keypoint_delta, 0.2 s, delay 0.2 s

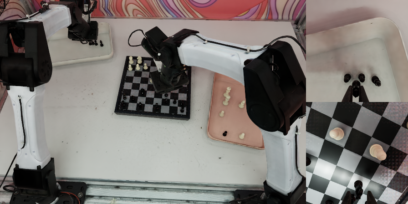R 35 651 455, -6 98 19, 95 0 32, 19. L -250 655 708, 4 86 50, 100 -1 -7, 7. Camera 708, -1 85 53, 100 1 0

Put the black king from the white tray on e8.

R544453472492494523482494523 L516427459503488517516489517
